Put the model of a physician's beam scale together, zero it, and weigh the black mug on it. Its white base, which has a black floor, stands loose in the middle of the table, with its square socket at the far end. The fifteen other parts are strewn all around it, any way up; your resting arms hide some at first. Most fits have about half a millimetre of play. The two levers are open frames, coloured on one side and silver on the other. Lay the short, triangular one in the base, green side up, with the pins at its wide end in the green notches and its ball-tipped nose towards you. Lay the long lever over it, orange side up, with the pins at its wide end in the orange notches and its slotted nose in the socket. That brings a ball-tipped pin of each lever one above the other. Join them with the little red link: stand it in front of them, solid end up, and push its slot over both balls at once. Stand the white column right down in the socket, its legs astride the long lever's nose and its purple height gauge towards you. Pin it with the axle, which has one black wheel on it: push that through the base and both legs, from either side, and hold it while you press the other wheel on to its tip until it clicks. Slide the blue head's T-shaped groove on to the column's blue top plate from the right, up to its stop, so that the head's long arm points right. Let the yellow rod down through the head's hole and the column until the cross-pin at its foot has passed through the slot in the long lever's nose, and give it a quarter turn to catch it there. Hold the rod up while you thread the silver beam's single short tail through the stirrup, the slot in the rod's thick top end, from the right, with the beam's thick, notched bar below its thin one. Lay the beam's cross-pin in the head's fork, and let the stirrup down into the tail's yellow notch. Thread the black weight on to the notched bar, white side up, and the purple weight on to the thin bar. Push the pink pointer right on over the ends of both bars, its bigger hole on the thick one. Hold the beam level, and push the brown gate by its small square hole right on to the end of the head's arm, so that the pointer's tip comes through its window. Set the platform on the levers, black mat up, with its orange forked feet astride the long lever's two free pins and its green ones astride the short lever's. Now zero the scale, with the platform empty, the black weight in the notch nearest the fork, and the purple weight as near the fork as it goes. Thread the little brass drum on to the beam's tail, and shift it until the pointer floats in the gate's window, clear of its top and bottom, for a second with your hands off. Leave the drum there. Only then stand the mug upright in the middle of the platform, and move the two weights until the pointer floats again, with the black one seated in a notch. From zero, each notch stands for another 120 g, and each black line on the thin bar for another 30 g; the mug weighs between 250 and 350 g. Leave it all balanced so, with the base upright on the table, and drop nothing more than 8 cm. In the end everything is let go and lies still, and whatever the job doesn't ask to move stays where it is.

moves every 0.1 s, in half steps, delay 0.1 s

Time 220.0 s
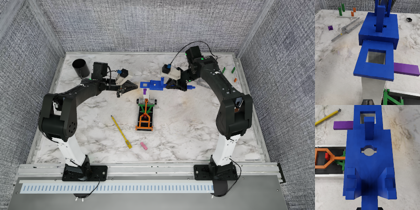C561 R515684382428569497502506600014 L479691390594531511512496401000

R501496497
R501496497
R501496497
R499496498
R499496498
R499496498
R498496497
R499496498
R499496498
R499496498
R499496498
R499496498
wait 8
R497498499
hold
R496498500
R496498500
R494498502
R494498502499498498500
R492498503
R492498503
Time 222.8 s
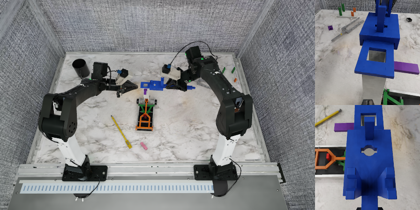C561 R515684382428569496502507600014 L479691390594531511512496401000

R493500504
R492502505
R492504505
R490504507
